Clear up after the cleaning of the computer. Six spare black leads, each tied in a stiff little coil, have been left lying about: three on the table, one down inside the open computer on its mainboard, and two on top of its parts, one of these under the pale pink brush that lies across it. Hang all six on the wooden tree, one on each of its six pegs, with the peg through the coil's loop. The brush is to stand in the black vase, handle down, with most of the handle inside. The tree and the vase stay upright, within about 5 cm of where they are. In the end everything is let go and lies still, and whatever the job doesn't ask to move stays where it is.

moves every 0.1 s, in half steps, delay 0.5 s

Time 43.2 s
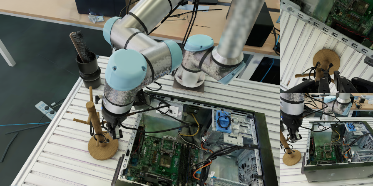C550 R473639329477597513526519405013

R635504512500466487500
R634500510499466490500
R635498512499466490510
R635496512499464490510
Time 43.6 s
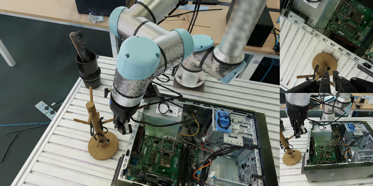C550 R481631328478597511532518407011

R635494512501464489509
R634494510501464489500
R634496510499466490500
R637496511499466490500
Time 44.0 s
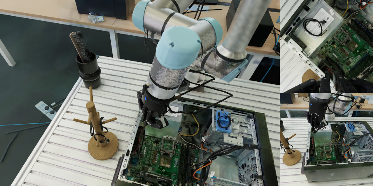C550 R504631330483598507551515416012

R637492511499466490500
R637490511501466489500
R630488511501466489500
R628488512501468489500
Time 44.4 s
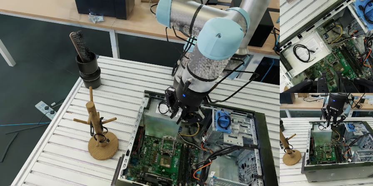C550 R528630332488599503570511429021

R604504509499472492500
R587520507498478494500
R547536503499488496500
R526538502499494498500
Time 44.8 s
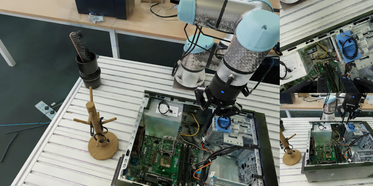C550 R553628334495600501584505445021

R504526501
R503512501
hold
hold
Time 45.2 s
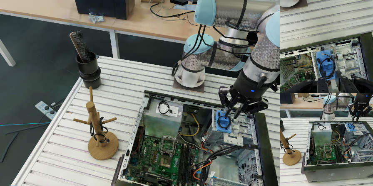C550 R571629335499600500592501460021

hold
hold
R500516500500504500500
R501530502500508500500
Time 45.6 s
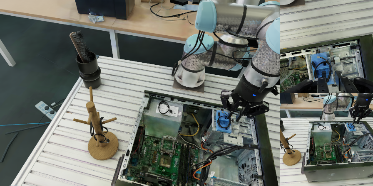C550 R573633336500600500592500461021

R503540501500508500500
R503538501
R502528499
R500518500
R499508498
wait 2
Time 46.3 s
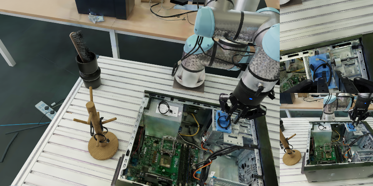C550 R573638336500600500591500458021

hold
hold
R500498500500502500479
R500498500500502500479
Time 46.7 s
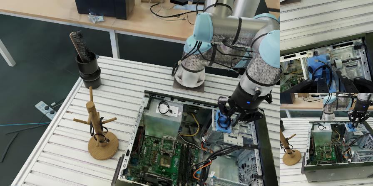C550 R573641336500600500591500458021

R496478499500500500481
R491458499500498500495
R456440489504492499500
R427438482506488498500
R387450472508480497500
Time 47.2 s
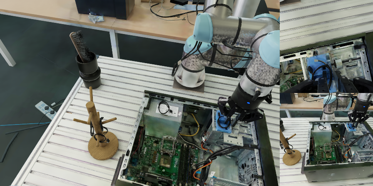C550 R573642336500600500590500457012

R374464471508476497498
R363472468509472497498
R363468468510472499498
R363464468510474499498
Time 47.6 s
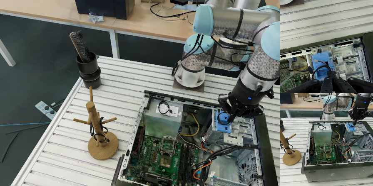C550 R569634335500600501592500460003

R363464468510474499498
R365462467509474497498
R365462467509474497498
R363462468509474497498
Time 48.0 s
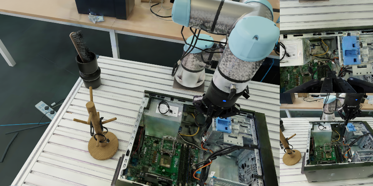C550 R547627329501600506597501474002

R363462470509474497498
R365462469509474497498
R365460467509474497498
R366460465510474499498
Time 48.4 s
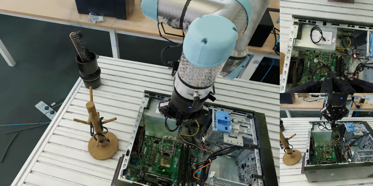C550 R522621324501599513600501491002

R366458465510474499498
R384470474509478497498
R397482484508480497498
R435504501506488498498
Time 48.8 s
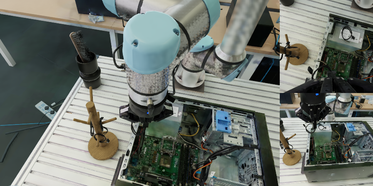C550 R497614318500598519600499507002

R460516511502492499498
R485516513
R494508506
hold
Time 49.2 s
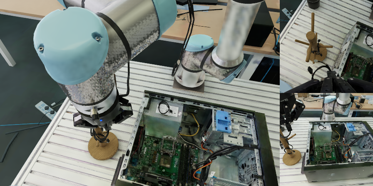C550 R475607312498597524597497523002

hold
R499504511
R499510522
R497518535
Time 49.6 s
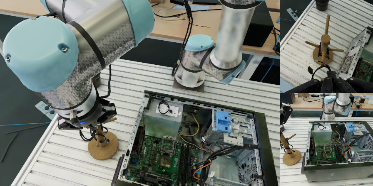C550 R467609313497597526596495527002

R496520539
R495522542
R496522539
R496518531
R497512522
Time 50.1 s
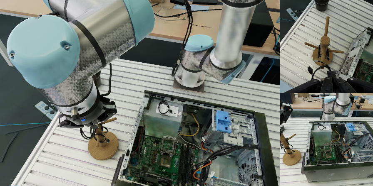C550 R467610316497597525596496527002

R498504511
R499502504
hold
hold
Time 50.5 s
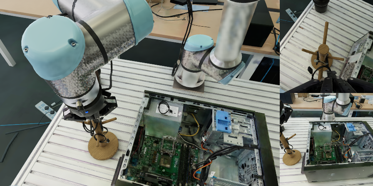C550 R467614322497597525596496527002

hold
R500500500502500499514
R500500500502500499508
R503482497500500500507
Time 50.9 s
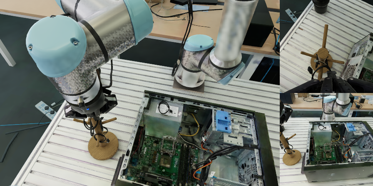C550 R467615324497597525596496527002

R506466492498500501495
R521464499496504501500
R535476509496506499500
R564510533492508501500
R579536547487510500500
